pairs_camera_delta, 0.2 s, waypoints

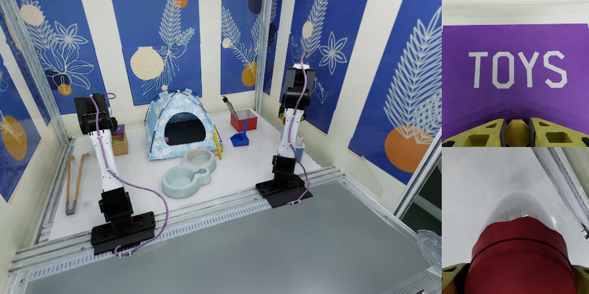R 339 -129 1125, 2 79 62, 96 15 -22, 66. L -573 -84 1197, -20 31 93, 95 -18 27, 16. Camera 670, 0 -84 -55

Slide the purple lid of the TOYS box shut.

R: position x=-1 y=-3 z=-6 rotation rx=-1.0 ry=-0.2 rz=+0.2 grip=-18 | L: position x=+0 y=+2 z=-3 rotation rx=+0.0 ry=-0.1 rz=+0.0 grip=-16
